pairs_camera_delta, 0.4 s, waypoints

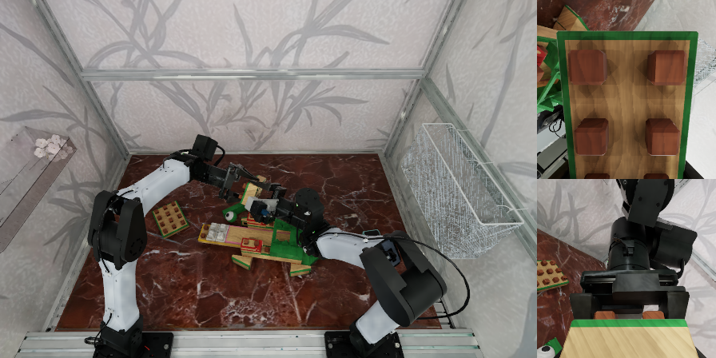R -52 41 783, -86 -39 33, 35 -92 -16, 64. L -50 31 836, 93 32 17, 35 -92 -18, 63. Camera 876, -1 -64 -77

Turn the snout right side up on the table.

R: position x=+0 y=+0 z=+0 rotation rx=+0.1 ry=+0.2 rz=+0.0 grip=-36 | L: position x=+0 y=+0 z=+3 rotation rx=+0.5 ry=-0.7 rz=+0.0 grip=-42
